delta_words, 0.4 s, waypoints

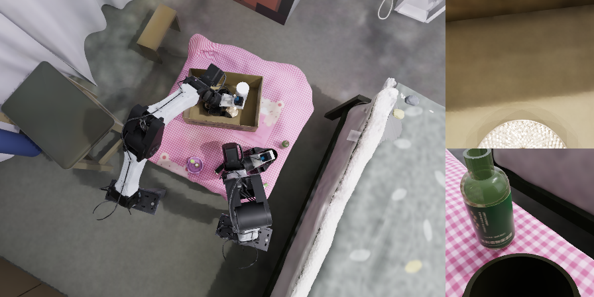R 188 914 112, 86 37 35, 35 6 -94, 55. L 35 903 305, 62 77 -14, -24 2 -97, 52. Camera 930, 0 99 16, 100 0 0

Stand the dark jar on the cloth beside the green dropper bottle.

R right 4 down 2 near 12 tipnear 2 cw 1 tipright 2 close 41 L left 2 down 2 near 2 tipnear 1 close 41
